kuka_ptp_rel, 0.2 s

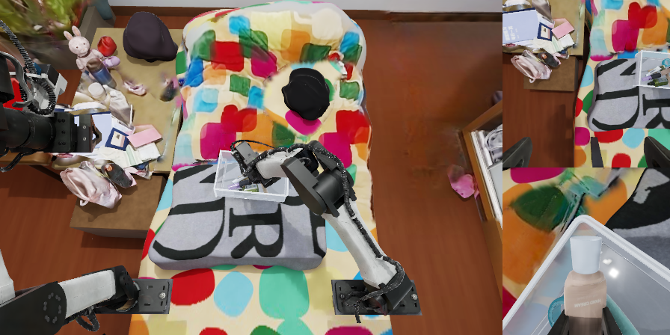R joints 41 150 93 -21 33 98, 424 -68 54, 49 -30 -82, -80 -53 -29, 25. L joints 14 77 98 -84 6 12, 273 357 493, 48 0 -88, 0 -100 1, 94. Camera -32 7 964, 45 0 -89, 0 -100 1

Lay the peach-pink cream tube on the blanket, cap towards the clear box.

R: PTP_REL {A1 1.91, A2 0.04, A3 4.56, A4 -7.97, A5 4.66, A6 3.46}
R: GRIP(22.0)
